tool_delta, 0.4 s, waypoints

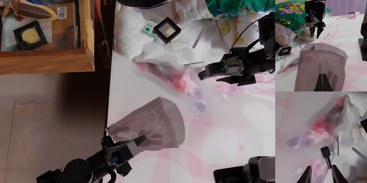R 239 715 273, -52 85 8, -18 -21 96, 36. L 10 664 76, 84 15 53, 51 15 -85, 3. Camera 815, 0 96 29, 100 0 0

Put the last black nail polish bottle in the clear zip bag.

R476515504499493492501 L500500500500500500497
